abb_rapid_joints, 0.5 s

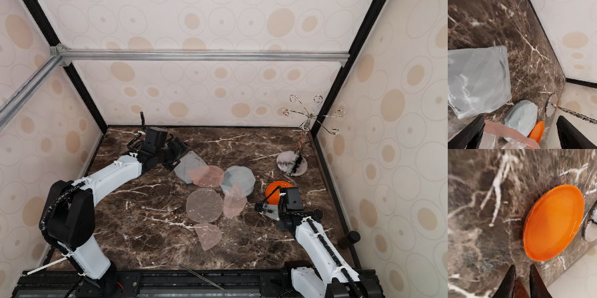R joints 5 58 27 -31 11 -72, 237 -313 64, 48 -13 -87, 84 -23 50, 13. L joints -22 102 74 -15 11 -68, 446 89 165, 60 -44 -67, 41 -55 73, 81. Camera -114 -64 893, 63 -2 -78, 0 -100 2
T_ROB_R: MoveAbsJ [5.0,58.2,27.1,-30.5,10.6,-72.1], vmax, fine, tool0;
T_ROB_R: g_MoveTo 13.3;
T_ROB_L: MoveAbsJ [-21.7,101.6,74.3,-15.4,10.8,-68.3], vmax, fine, tool0;
T_ROB_L: g_MoveTo 81.2;

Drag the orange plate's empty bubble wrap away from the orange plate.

T_ROB_R: g_MoveTo 12.8;
T_ROB_L: MoveAbsJ [-18.9,100.4,68.7,-3.6,26.1,-44.1], vmax, fine, tool0;
T_ROB_L: g_MoveTo 69.0;
